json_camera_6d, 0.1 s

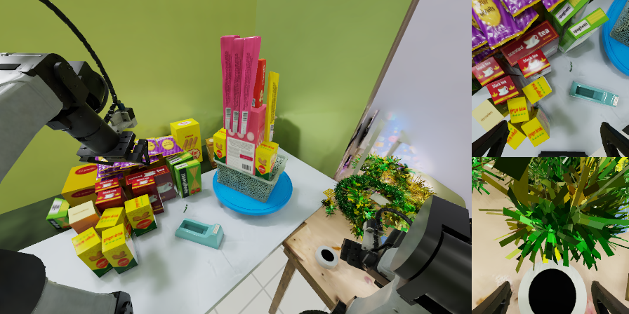R 400 314 557, 28 26 92, 90 25 -34, 82. L -278 13 440, 1 50 87, 100 2 -2, 93. Camera 569, 2 -83 -56
{"right": {"position": [0.400, 0.314, 0.557], "rotation": [0.324, -0.932, 0.165, 0.904, 0.254, -0.343], "gripper": 0.082}, "left": {"position": [-0.278, 0.013, 0.440], "rotation": [0.024, -0.865, 0.500, 1.000, 0.016, -0.019], "gripper": 0.093}}

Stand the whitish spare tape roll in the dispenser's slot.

{"right": {"position": [0.403, 0.310, 0.558], "rotation": [0.320, -0.934, 0.157, 0.904, 0.252, -0.345], "gripper": 0.082}, "left": {"position": [-0.278, 0.013, 0.440], "rotation": [0.023, -0.866, 0.500, 1.000, 0.016, -0.019], "gripper": 0.093}}
